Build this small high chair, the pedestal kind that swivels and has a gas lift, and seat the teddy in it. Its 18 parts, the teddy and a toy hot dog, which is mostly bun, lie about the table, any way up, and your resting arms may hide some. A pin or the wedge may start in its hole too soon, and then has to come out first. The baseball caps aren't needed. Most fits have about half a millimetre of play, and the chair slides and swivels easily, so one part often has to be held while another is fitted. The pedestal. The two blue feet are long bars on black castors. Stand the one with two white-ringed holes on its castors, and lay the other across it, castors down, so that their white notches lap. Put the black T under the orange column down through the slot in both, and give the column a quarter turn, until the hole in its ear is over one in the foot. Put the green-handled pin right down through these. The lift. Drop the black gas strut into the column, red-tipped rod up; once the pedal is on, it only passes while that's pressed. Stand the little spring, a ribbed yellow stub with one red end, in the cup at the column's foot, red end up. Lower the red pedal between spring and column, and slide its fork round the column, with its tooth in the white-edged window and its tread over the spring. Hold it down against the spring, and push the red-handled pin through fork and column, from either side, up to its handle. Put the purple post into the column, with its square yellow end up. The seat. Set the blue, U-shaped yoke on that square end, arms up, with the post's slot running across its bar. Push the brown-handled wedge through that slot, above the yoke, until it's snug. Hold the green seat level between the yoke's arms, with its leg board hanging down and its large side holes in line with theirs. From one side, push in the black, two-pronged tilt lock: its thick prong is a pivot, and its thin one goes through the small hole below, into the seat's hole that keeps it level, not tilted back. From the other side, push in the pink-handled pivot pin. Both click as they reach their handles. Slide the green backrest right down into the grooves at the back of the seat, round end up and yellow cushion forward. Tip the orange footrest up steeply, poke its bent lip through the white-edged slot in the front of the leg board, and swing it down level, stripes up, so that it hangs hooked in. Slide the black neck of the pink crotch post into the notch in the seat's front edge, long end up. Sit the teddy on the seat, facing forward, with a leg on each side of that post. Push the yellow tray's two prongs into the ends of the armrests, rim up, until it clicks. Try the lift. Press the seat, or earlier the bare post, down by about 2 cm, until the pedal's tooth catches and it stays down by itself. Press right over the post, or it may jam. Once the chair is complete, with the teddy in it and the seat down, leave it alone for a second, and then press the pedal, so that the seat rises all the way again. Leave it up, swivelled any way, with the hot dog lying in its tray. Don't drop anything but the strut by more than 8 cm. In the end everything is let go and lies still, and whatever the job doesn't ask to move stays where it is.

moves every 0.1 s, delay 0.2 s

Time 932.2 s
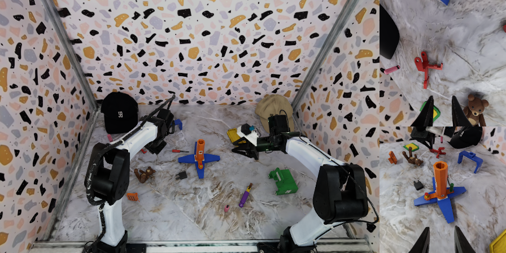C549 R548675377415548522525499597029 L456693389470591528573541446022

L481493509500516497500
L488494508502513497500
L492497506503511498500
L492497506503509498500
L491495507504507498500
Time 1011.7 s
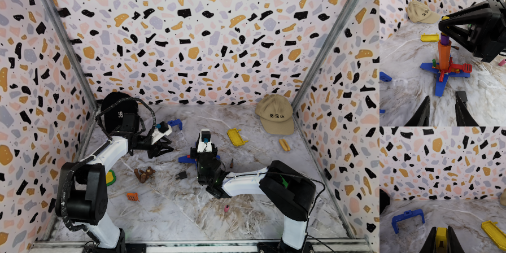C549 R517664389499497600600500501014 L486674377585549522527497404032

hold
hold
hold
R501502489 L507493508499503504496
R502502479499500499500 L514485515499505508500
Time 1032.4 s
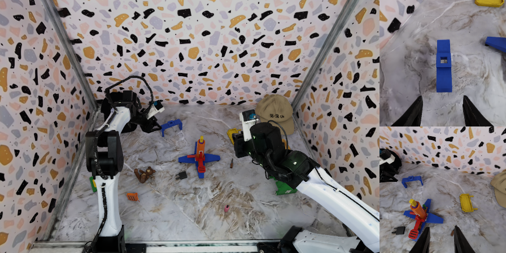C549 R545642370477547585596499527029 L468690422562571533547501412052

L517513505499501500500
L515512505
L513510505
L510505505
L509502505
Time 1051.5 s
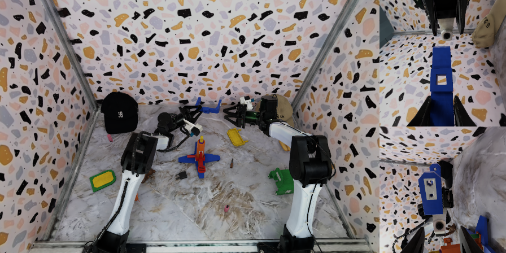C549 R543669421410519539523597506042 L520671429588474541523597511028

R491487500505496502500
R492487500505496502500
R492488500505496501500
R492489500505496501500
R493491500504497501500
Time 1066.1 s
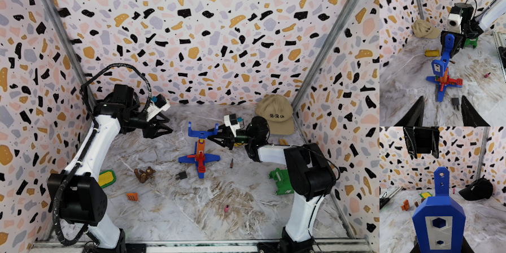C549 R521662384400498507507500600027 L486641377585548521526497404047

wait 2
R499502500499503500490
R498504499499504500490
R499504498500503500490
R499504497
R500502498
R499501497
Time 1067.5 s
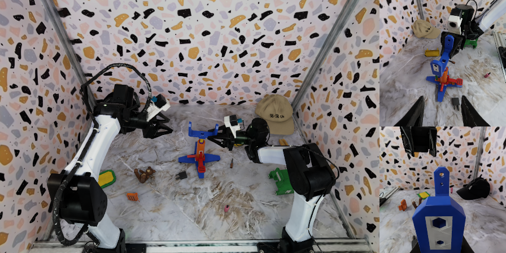C549 R522663384401498510510499600027 L486641377585548521526497404047

hold
hold
hold
hold
R500498499
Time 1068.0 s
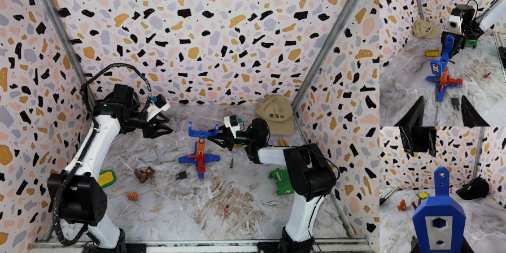C549 R522663384401498511511499599027 L486641377585548521526497404047

R500495500
R500493500501500500490
R500490501
R500489501503500501490
R500487501504500501490
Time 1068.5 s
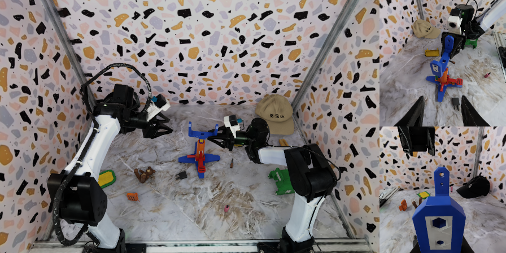C549 R522664384401499511511503599027 L486641377585548521526497404047

R500487501505500502490
R500487501506500502490
R500486501506500502490
R500486501506500502490
R500486501506500502490
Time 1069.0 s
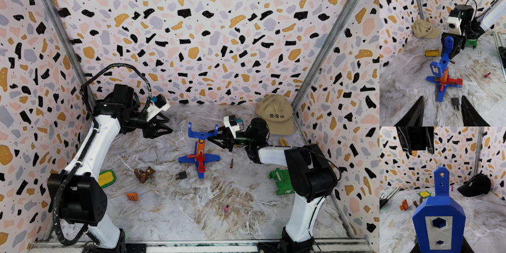C549 R522664384401500511511504599027 L486641377585548521526497404047

R500487501506500502490
R500489501505500501490
R500493502
R500495502
R500498502
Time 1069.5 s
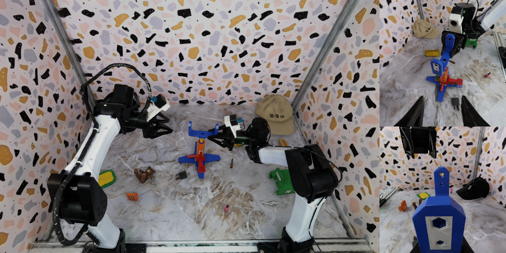C549 R522661384401498511511499599027 L486641377585548521526497404047

hold
hold
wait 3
R500502500
hold
hold
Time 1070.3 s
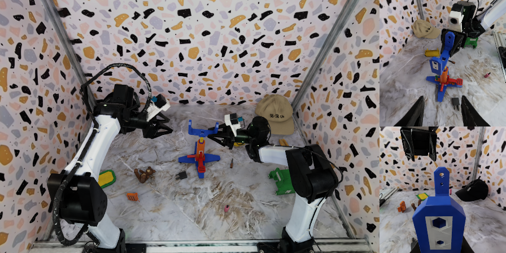C549 R522660384401498511511498599027 L486641377585548521526497404047

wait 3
R499501499499499500490
R499502498
R499503498499498500490
R500505498
R500505498
R499505499
R499505499
R500505499
R500505499
R499505499
R499505499
R500505499
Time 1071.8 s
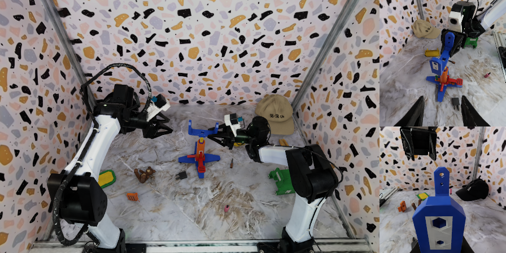C549 R521661384401498510510498599027 L486641377585548521526497404047

R500505500
R500506500
R500506500
R500504500
R500502500
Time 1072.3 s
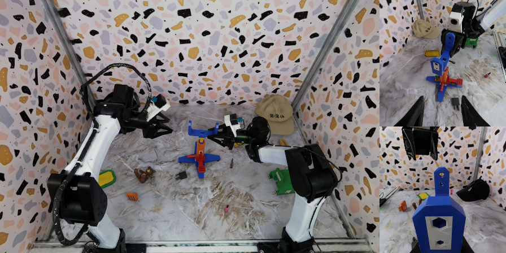C549 R521661384400498509509498600027 L486641377585548521526497404047

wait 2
R500503499
R500504498
R500504498
R500504498
R500503499
R500503499
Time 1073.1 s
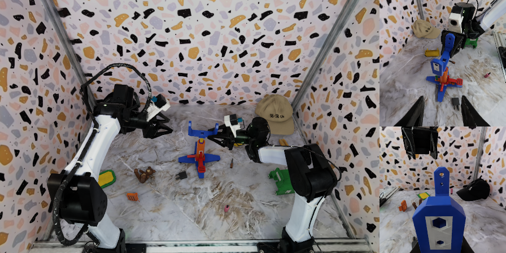C549 R521662384400498509509498600027 L486641377585548521526497404047

R500502499
hold
hold
hold
hold
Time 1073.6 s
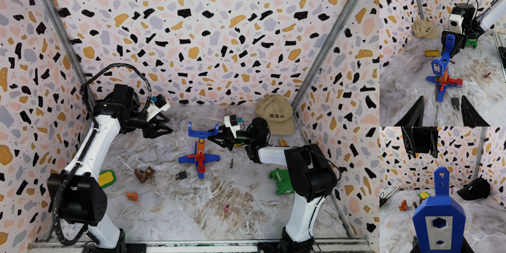C549 R522662384400498509509499600027 L486641377585548521526497404047

R501502501499499500490
R502504503
R501503503
R501500502
R500496501
R501495501
R501495501
R501495501
R500495501
R500495501
R500496501
R500496501
R500497500
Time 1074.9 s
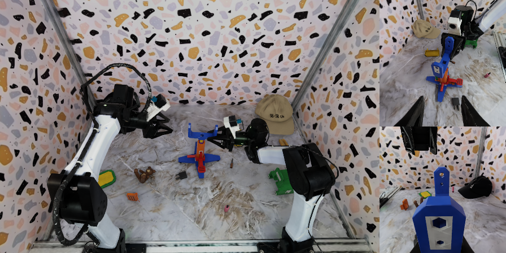C549 R521664384400498508508501600027 L486641377585548521526497404047

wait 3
R500501501
R500503502
R500503502
R500503502
R500503501
R500503501
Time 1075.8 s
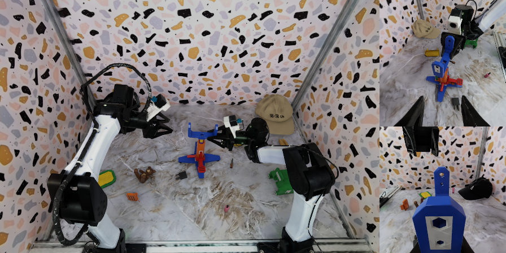C549 R521663384400498507507500600027 L486641377585548521526497404047

R501502501
R501502501
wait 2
R500505501
R500508501
R500511501
R500513500
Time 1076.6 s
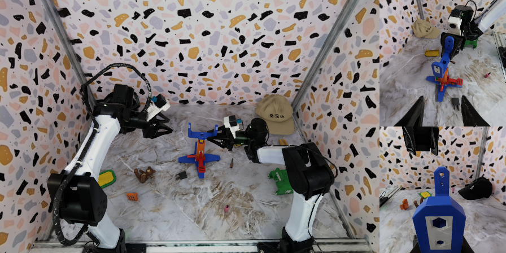C549 R521664384400498507507499600027 L486641377585548521526497404047

R501513499
R501513499
R501513498
R501515498498502499490
R501517498496502499490
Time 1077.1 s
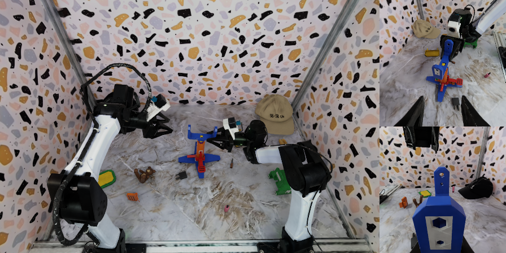C549 R521667384400497506506497600027 L486641377585548521526497404047

R501520499496502498490
R501519499495502498490
R501519499494502498490
R501519499494502498490
R501519499494502498490
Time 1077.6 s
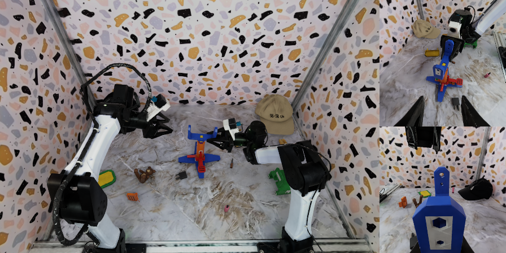C549 R521667384400496506506496600027 L486641377585548521526497404047

R501519499494502498490
R501519499494502498490
R501519500494502498490
R501518500494502498490
R501517501494501498490
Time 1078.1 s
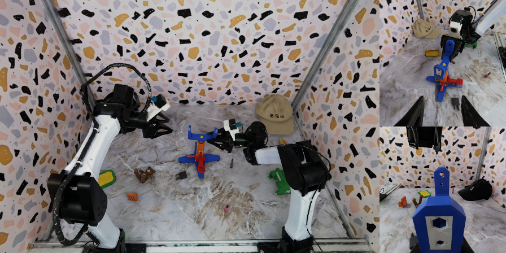C549 R521667384400496507507494600027 L486641377585548521526497404047

R500517501494501498490
R500517501493501498490
R500517501493501498490
R500517501493501498490
R500517501494501498490
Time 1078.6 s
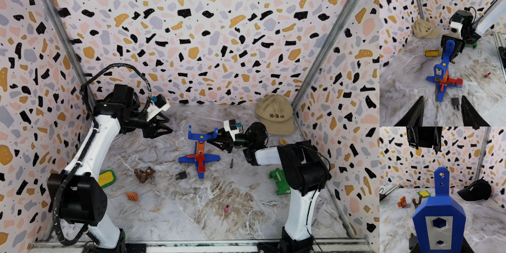C549 R521667384400495507507494600027 L486641377585548521526497404047

R500517501494501497490
R500517501494501497490
R500517500494501497490
R500517500493501497490
R500512500496500498490
R500508500498500499490
R500511501497500498490
R500514501496500498490
R500515501496500497490
R500518501495500497490
R500521501494500497490
R500522501494500496490
R500522501494500496490
R500522501494500497490
R500521501494500497490
R500521501494500497490
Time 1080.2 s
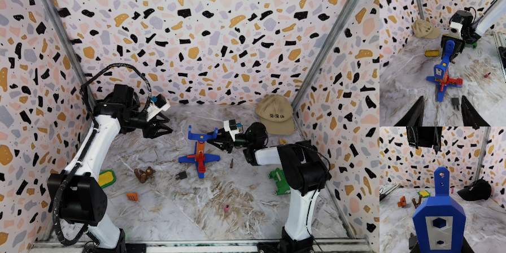C549 R521667384400496507507494600028 L486641377585548521526497404047

R500521501494500497490
R500520501494500497490
R500520501494500497490
R500519501494500497490
R500519501494500497490
R500519501494500497490
R500519501494500497490
R500519501494500497490
R500519501494500497490
R500519501494500497490
R500519501494500497490
R499508501494499497490
R499497500495499496490
R499502500495499496490
R500506500495499497490
R500510500496499498490
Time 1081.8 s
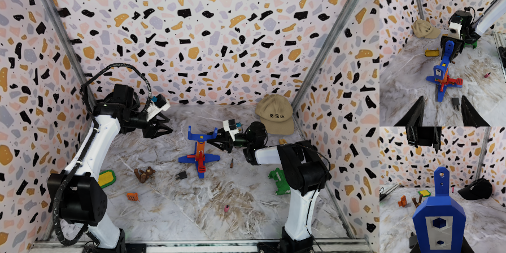C549 R521668384400497506507496600028 L486641377585548521526497404047

R500513500496499498490
R500515501496499498490
R500518500496499498490
R500521501496499498490
R500523501495500498490
R500524501495500498490
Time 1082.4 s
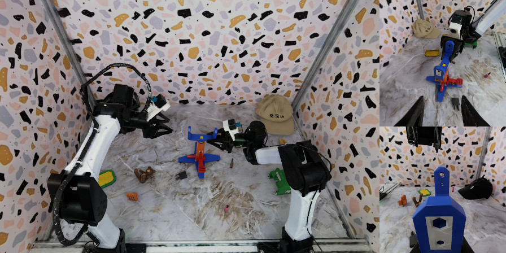C549 R521668384400497506506494600028 L486641377585548521526497404047

R500524501494500497490
R500524501494500497490
R500524501494500497490
R500524501494500497490
R500524501494500497490
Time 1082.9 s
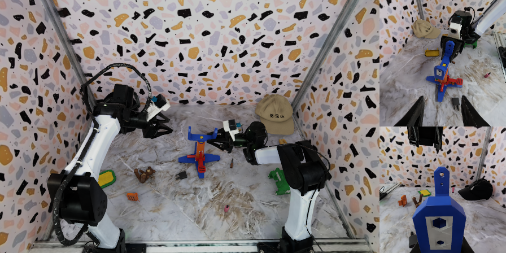C549 R521668384400496505506494600028 L486641377585548521526497404047

R500524501494500497490
R500524501494500497490
R500524501494500497490
R500524501494500497490
R500524501494500497490
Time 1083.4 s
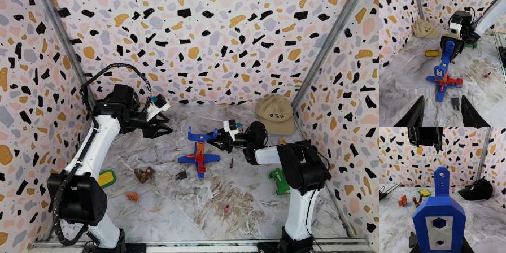C549 R521668384400496505506493600028 L486641377585548521526497404047

R500524501494500497490
R500524501494500497490
R500524501494500496490
R500500500500500500490
hold
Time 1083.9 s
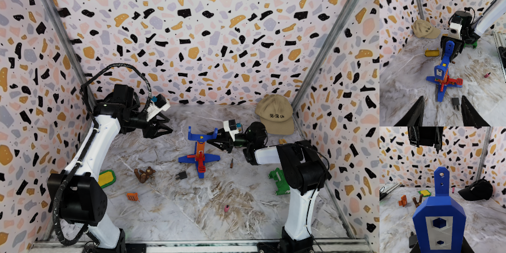C549 R521668384400496505506494600028 L486641377585548521526497404047

hold
R500502500
R500501500498499498490
R499500500496498496490
R500501500496498496490
R500504500496498497490
R500508500497499498490
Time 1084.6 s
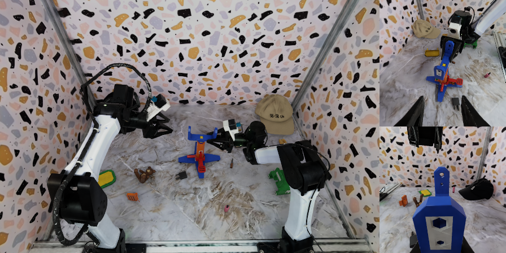C549 R521668384400498504505495600028 L486641377585548521526497404047

R501511500497499499490
R501515500497499499490
R501517500497499499490
R501519500496500498490
R500522501496500498490
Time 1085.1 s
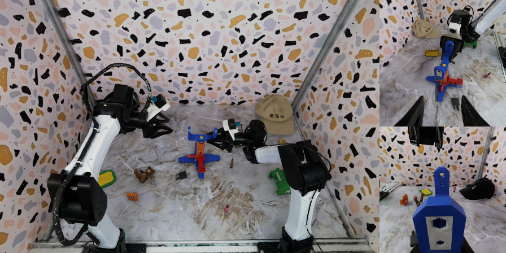C549 R521668384400498504504494600028 L486641377585548521526497404047

R500525501495500498490
R500527501495500498490
R500526501495500498490
R500526501495500497490
R500526501494501497490
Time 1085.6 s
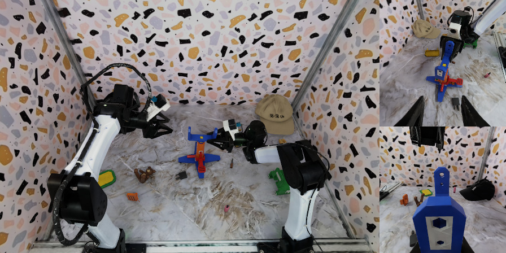C549 R521668384400497503503493600028 L486641377585548521526497404047

R500526501494501497490
R500526501494501497490
R500526501494501497490
R500526501494501497490
R500526501494501497490
R500526501494501497490
R500527501494501497490
R500527501494501497490
R500526501494500497490
R500526501494500497490
R500500500500500500490
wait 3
R500502500
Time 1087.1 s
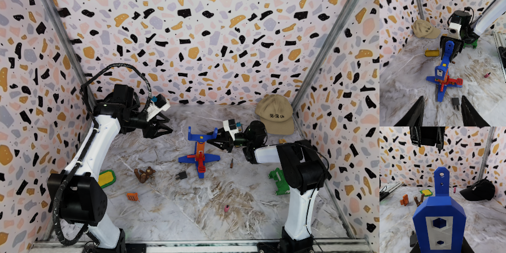C549 R521668384400497503503493600028 L486641377585548521526497404047

R500502500498500499490
R500501500498500498490
R500500500498500498490
R500500500497500498490
R500500500496500498490
R500499500496500498490
R500498500496500498490
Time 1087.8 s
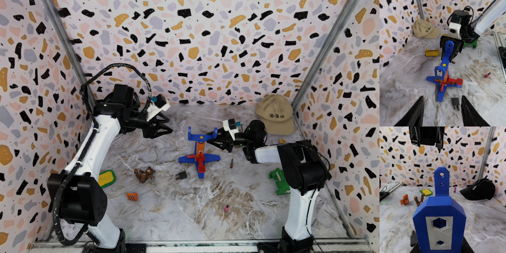C549 R521668384400498503503494600028 L486641377585548521526497404047

R500499500496500498490
R500499500496500498490
R500499500497500499490
R500498499497500499490
R500499499497500499490
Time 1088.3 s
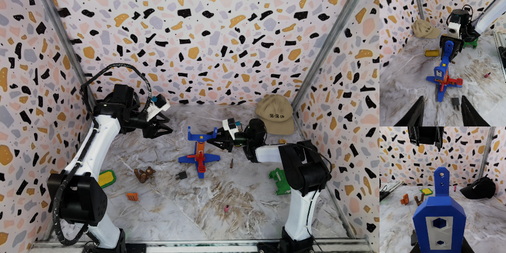C549 R521668384400499503503495600028 L486641377585548521526497404047

R500498499497500499490
R500499500497500500490
R500497500
R500491499503499501490
R500490499504499502490
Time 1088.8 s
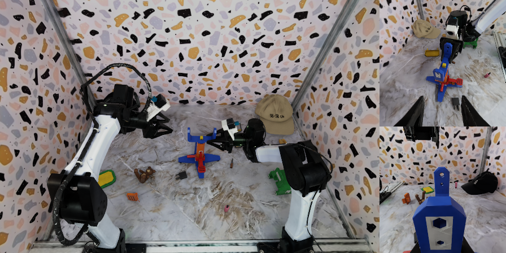C549 R521670384400501504504502600028 L486641377585548521526497404047

R500490499504499502490
R500490499504499502490
R500490500505499502490
R500491499505499501490
R500491499505499501490
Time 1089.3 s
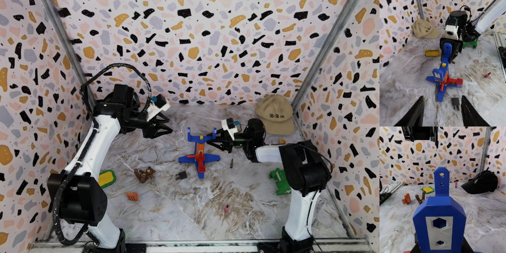C549 R521670384400501504504503600028 L486641377585548521526497404047

R500492499504499501490
R500494500
R500496500
R500497500
R500497500
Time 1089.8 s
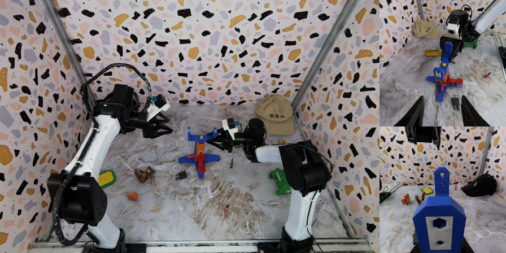C549 R521669384400500503503499600028 L486641377585548521526497404047

R499498500
R498500499499501501490
R498503499
R498505499
R499509499
R499512499
R499516498497501499490
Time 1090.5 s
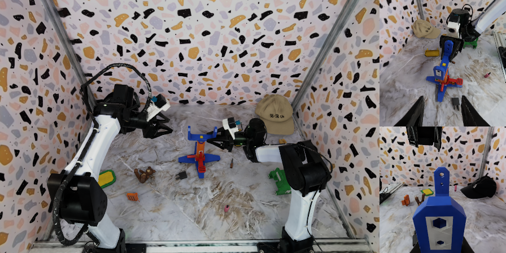C549 R521667384400498503503497600028 L486641377585548521526497404047

R499519498496501499490
R499519499495501498490
R500519499495501498490
R500519499495501498490
R499519499495501498490
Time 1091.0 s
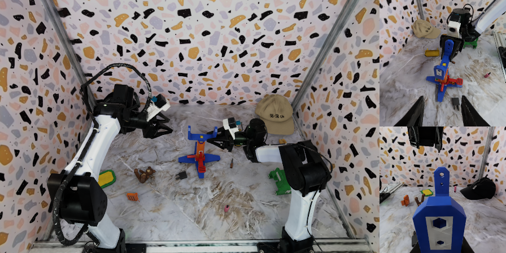C549 R521667384400498503503496600028 L486641377585548521526497404047

R499519499495501498490
R499519499494501498490
R500519499494501498490
R500518499494501499490
R500517500494501499490
R500517500494501498490
R500516501494500498490
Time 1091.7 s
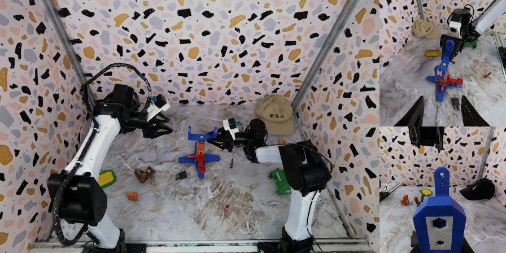C549 R521667384400497504504494600028 L486641377585548521526497404047

R500515501494500498490
R500515501494500498490
R500515500494500498490
R500514500494500498490
R500514500494500498490
R500514500494500498490
R500514500494500498490
R500514500494500498490
R500514500494500498490
R500514500494500498490
R500514500494500498490
R500512500493500498490
R500510501492499498490
R500507501492499498490
R500505500493499499490
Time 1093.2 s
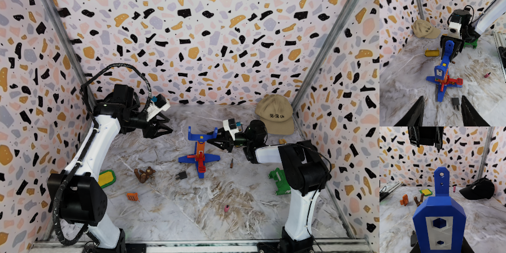C549 R521668384400498504504496600028 L486641377585548521526497404047

R500497499
R500491499
R500492499
R500492499
R500492499
